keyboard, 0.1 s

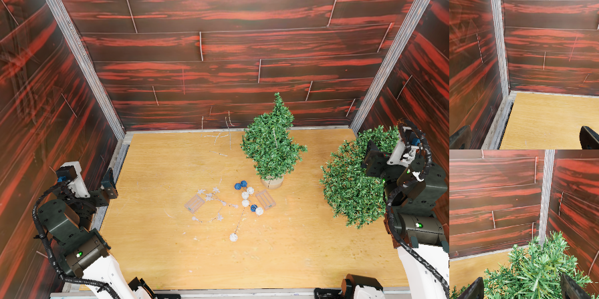R 413 497 429, 22 8 97, 97 0 -23, 70. L -377 538 383, -13 3 99, 99 1 13, 90. Camera 879, -2 76 65, 100 3 0

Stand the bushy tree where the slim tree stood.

R> a3 r5 s1 x38 L> f1
